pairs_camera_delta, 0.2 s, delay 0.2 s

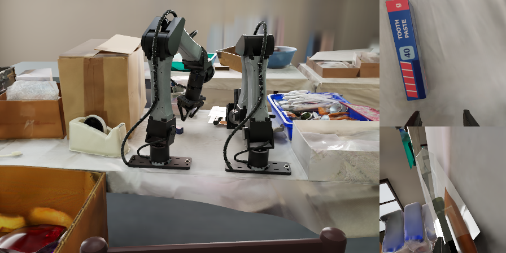R 162 -40 1435, -17 -2 98, -7 100 1, 1. L -9 -39 1360, -20 82 54, 64 -30 70, 43. Camera 517, 0 -93 -36

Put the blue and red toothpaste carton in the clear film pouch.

R: rotation rx=-0.1 ry=+0.0 rz=-0.1 grip=-1 | L: position x=-23 y=+5 z=-15 rotation rx=+0.1 ry=-8.3 rz=+0.2 grip=+1
